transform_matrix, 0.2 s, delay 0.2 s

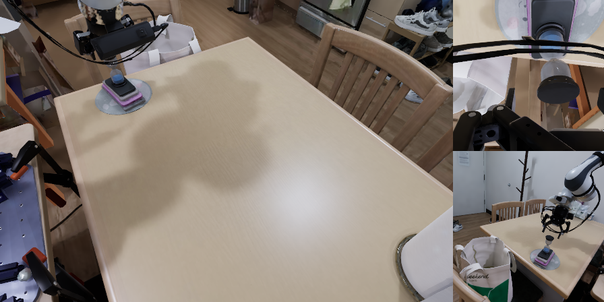R 413 314 152, -8 52 -85, -99 -17 0, 88. Camera 372 -423 533, 31 55 -78, 87 -49 -1
matrix: 0.147 -0.986 -0.085 0.413 -0.838 -0.169 0.518 0.314 -0.525 -0.005 -0.851 0.152; gripper: 0.088

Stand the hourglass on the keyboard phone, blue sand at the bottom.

matrix: 0.138 -0.986 -0.089 0.413 -0.829 -0.164 0.535 0.286 -0.542 0.000 -0.840 0.244
